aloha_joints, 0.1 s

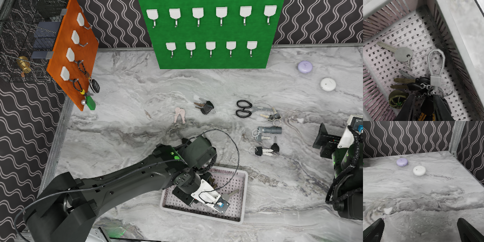R joints -2 90 14 57 6 5, 364 -343 88, 93 -16 -33, -18 -98 -4, 90. L joints -49 94 56 -42 15 76, 176 45 51, -8 -28 -96, -83 56 -9, 24. Camera -3 -1 868, 44 13 -89, 7 -99 -11
[-0.858, 1.646, 0.977, -0.730, 0.266, 1.332, 0.26, -0.040, 1.567, 0.243, 0.992, 0.110, 0.083, 1.00]

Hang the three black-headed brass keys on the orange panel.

[-0.870, 1.638, 0.975, -0.727, 0.343, 1.327, 0.25, -0.040, 1.567, 0.243, 0.992, 0.110, 0.083, 1.00]
